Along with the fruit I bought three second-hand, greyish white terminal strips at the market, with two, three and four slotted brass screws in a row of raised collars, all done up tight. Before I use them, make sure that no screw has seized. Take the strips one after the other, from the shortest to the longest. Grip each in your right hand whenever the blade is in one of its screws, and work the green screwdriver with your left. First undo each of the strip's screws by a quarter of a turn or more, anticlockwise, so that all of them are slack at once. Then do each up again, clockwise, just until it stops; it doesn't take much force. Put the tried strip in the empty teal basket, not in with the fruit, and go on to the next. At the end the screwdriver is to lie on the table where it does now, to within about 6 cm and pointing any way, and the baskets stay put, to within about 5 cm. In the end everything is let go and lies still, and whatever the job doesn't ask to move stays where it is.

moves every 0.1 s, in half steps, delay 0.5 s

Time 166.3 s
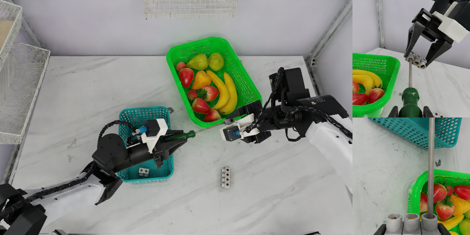C561 R536650322443578525468451581047 L503645313593501535535485408022

R502488495 L503502497339504435490
R500488496 L503500497371502448490
R501488497 L503496497406502461490
R501488497 L503494497446504476490
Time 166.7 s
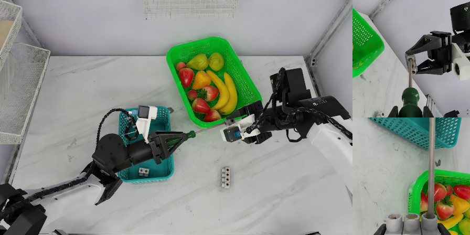C561 R537650322443578525468450581047 L503645314593500537522418447022

R501488497 L502494499471502485490
R501488497 L502492499486502492490
R501488497 L503492497496504495490
R501490497 L504494499
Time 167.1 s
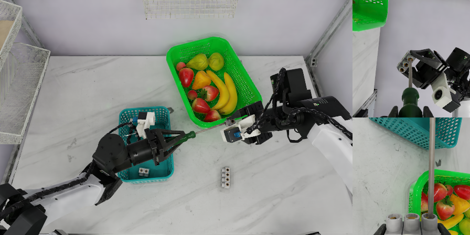C561 R537650321443578525468451581047 L503646314592502538495401515022

R499492498 L504494499
R497494499 L504496499
R498496501 L504496499
R498496501 L504498499
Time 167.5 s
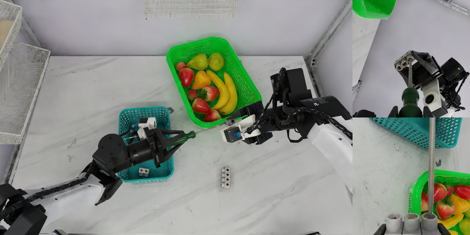C561 R537649321443578525468451581047 L503646314592502538488406533022

hold
hold
hold
hold
